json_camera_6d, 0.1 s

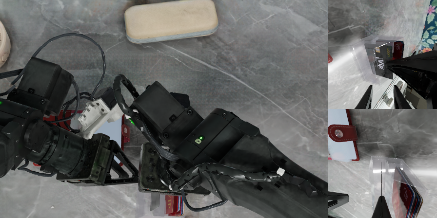R -5 110 690, -27 32 91, 96 15 23, 0. L -58 103 673, 74 39 54, 63 -14 -76, 32. Camera 752, 0 -35 -94
{"right": {"position": [-0.005, 0.110, 0.690], "rotation": [0.060, -0.937, 0.344, 0.961, 0.147, 0.233], "gripper": 0.000}, "left": {"position": [-0.058, 0.103, 0.673], "rotation": [0.224, -0.909, 0.353, 0.629, -0.141, -0.764], "gripper": 0.032}}

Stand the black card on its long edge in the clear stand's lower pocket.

{"right": {"position": [-0.008, 0.115, 0.695], "rotation": [0.058, -0.936, 0.347, 0.963, 0.144, 0.228], "gripper": 0.000}, "left": {"position": [-0.058, 0.103, 0.673], "rotation": [0.224, -0.909, 0.352, 0.631, -0.140, -0.763], "gripper": 0.032}}
